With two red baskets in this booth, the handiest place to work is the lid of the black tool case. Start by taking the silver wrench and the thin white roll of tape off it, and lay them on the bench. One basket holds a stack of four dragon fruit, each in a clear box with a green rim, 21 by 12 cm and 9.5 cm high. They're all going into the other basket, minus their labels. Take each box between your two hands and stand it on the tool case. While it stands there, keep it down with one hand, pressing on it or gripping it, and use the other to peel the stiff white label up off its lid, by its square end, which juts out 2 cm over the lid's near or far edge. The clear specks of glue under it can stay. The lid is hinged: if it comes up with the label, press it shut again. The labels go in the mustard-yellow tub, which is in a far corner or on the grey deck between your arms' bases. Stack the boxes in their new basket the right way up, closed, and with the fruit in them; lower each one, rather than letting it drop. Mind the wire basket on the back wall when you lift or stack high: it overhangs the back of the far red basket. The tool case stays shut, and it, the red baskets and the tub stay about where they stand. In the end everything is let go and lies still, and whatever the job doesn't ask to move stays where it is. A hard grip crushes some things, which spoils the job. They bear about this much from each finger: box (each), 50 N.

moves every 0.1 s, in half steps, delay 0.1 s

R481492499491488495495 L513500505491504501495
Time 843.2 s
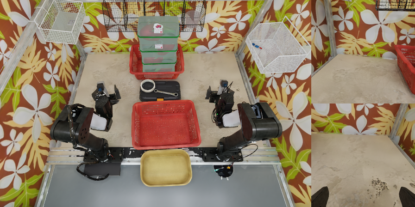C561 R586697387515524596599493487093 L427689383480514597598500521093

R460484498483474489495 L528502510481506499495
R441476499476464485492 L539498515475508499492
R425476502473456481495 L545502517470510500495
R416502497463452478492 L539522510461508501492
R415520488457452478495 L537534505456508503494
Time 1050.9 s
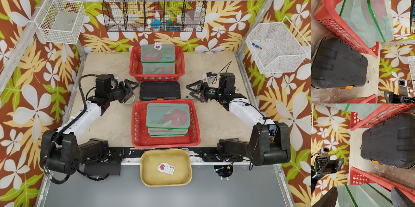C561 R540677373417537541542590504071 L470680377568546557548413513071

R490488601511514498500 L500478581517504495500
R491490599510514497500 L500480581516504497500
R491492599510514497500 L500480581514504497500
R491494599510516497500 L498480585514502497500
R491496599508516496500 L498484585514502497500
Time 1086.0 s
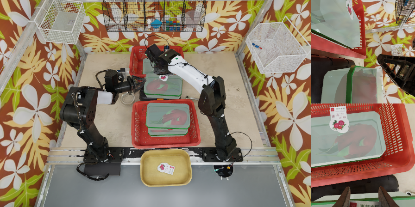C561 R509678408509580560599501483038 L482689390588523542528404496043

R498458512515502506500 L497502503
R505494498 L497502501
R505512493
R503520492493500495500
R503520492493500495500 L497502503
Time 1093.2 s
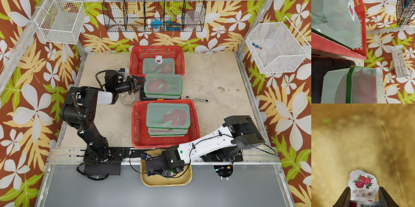C561 R505714280482598508530498595038 L482689390588523542528404496043

R502524490496496494500
R503518491496496494512
R505516491496496494500
R503514491496496494500
R503514491496496494500
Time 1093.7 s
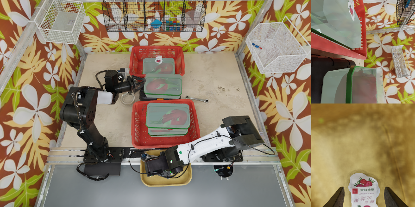C561 R505715280482598508530498595053 L482689390588523542528404496043

R503514491496496494500
R503514491496496494500
R503512492495496496500
R500506494
hold
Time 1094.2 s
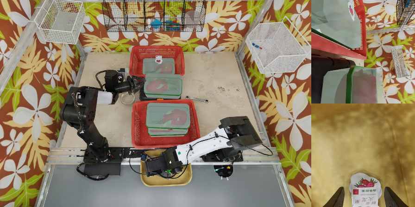C561 R505716279484599506529499596053 L482689390588523542528404496043

hold
hold
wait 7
R501470503
R501440503
R504396506499502502500
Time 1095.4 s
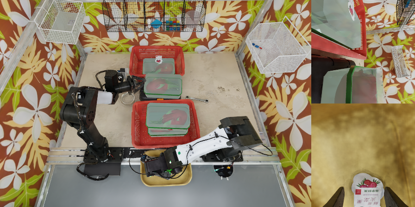C561 R505716278485599505528499596053 L482689390588523542528404496043

R505358508498504506500
R527342525496510511500
R550348542495514513500
R581376564493522512500
R596396576490528515500
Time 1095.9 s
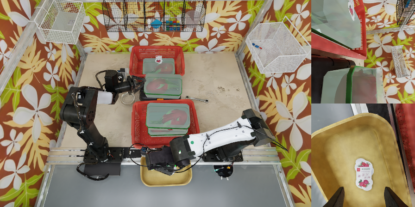C561 R508690283476597504533505594053 L482689390588523542528404496043

R599410579487530519500
R602422581487530519500
R589438569487526519505
R577450558487522517505
R567460550488516515500
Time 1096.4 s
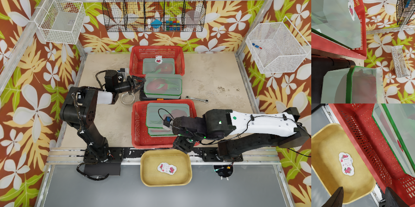C561 R524673302461592505553518583058 L482689390588523542528404496043

R543474527490508509500
R538474529491506512500
R535470537489508517500
R538464548490514522500
R532462550490514528500
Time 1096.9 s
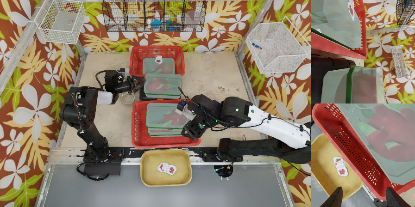C561 R533669315455589507565527571058 L482689390588523542528404496043

R524462550489510530500
R514466537491506529500
R506466541493506531500
R500464547491508535500
R497468542493508530500
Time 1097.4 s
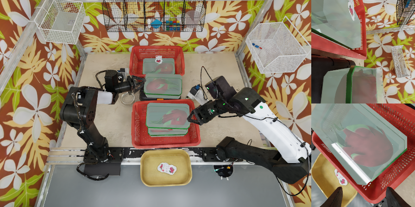C561 R539665327444582509571542557058 L482689390588523542528404496043

R490470550495510532506
R483466558499512538506
R488464551502512535500
R485468558502514535500
R483474564498516535500
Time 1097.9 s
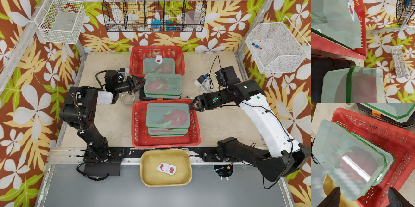C561 R540664339435575512571555544063 L482689390588523542528404496043

R484478554497514531500
R485480563496520533500
R485476569495524537500
R487474557497518531500
R489478569496522533500
